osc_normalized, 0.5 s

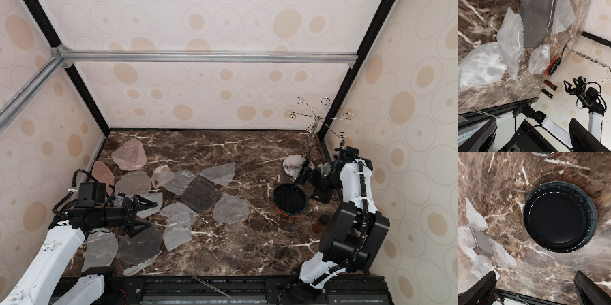R 310 -358 153, 26 42 -87, -44 -75 -49, 79. L 198 181 173, 31 -77 -56, 55 -34 76, 79. Camera -114 -64 893, 63 -2 -78, 0 -100 2

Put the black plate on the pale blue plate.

done
